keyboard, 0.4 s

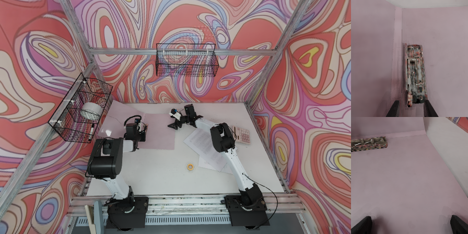R -30 856 654, -88 43 20, 22 0 98, 88. L -228 829 534, 7 65 75, 100 -2 -7, 28. Camera 873, 1 78 63, 100 -1 0

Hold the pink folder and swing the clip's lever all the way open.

L> f1
